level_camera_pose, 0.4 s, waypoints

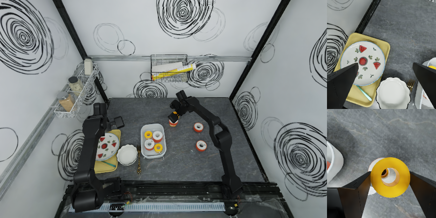R 90 784 600, -33 90 30, 67 0 74, 54. L -314 656 409, -21 85 48, 91 -1 42, 85. Camera 896, 0 77 64, 100 0 0
R523696400467590530567500574054 L421664352479585548591499542085

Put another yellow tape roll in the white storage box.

R479697376457588521544500590043 L422664352477585547590500543085
